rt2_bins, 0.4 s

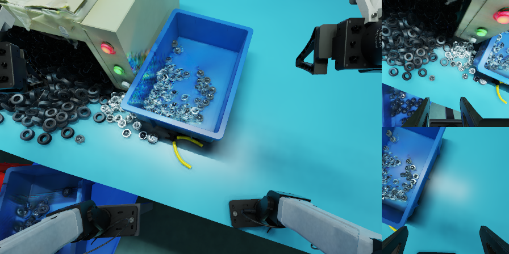R 276 -274 308, 47 2 -88, 1 -100 -2, 92. L 273 280 268, 37 -1 -93, 3 -100 3, 41. Camera 59 -7 554, 36 -4 -93, -5 -100 3

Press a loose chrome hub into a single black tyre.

0 128 128 128 128 128 128 0 116 152 53 123 174 169 142
